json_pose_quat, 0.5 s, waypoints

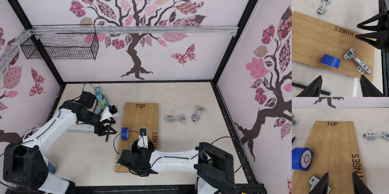R 230 -42 117, 87 -6 -49, -6 -100 1, 41. L 276 107 171, 1 -71 -70, -97 -19 17, 66. Camera -118 -52 883, 63 0 -77, -2 -100 -1
{"right": {"position": [0.230, -0.042, 0.117], "rotation": [0.022, 0.862, -0.024, 0.505], "gripper": 0.041}, "left": {"position": [0.276, 0.107, 0.171], "rotation": [0.300, 0.734, -0.561, 0.239], "gripper": 0.066}}

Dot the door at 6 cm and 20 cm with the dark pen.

{"right": {"position": [0.230, -0.043, 0.117], "rotation": [0.025, 0.862, -0.025, 0.506], "gripper": 0.042}, "left": {"position": [0.292, 0.149, 0.151], "rotation": [0.098, 0.915, -0.307, 0.241], "gripper": 0.028}}
